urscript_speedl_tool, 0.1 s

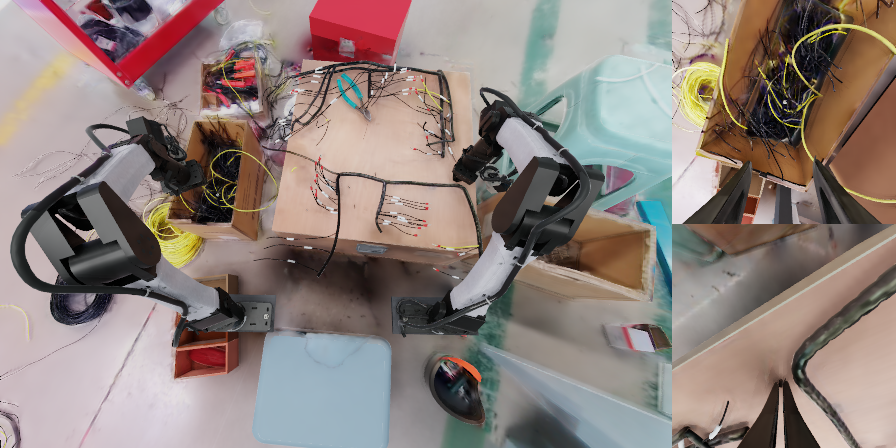R 370 699 347, -1 100 -2, -59 -3 -80, 3. L -415 681 316, -7 98 18, 93 0 36, 54. Camera 1011, 0 96 28, 100 0 0

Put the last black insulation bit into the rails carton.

speedl(in_tool([0.001, 0.002, -0.067, 0.00, 0.00, 0.00]), a=5) # right
rq_move(255) # right
speedl(in_tool([0.000, 0.000, 0.000, 0.00, 0.00, 0.00]), a=5) # left
rq_move(101) # left
